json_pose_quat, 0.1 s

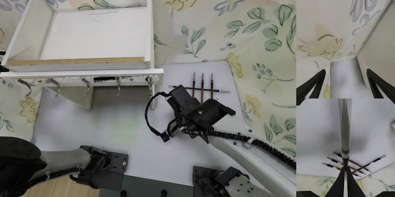R 198 -89 77, 19 -8 -98, 75 66 10, 6. L 272 510 314, 83 0 -55, 0 -100 0, 94. Camera 89 13 614, 31 12 -94, 15 -99 -7
{"right": {"position": [0.198, -0.089, 0.077], "rotation": [0.105, 0.413, 0.904, 0.004], "gripper": 0.006}, "left": {"position": [0.272, 0.510, 0.314], "rotation": [0.000, -0.881, -0.002, -0.474], "gripper": 0.094}}

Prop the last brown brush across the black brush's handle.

{"right": {"position": [0.218, -0.099, 0.089], "rotation": [0.059, 0.607, 0.792, -0.003], "gripper": 0.000}}
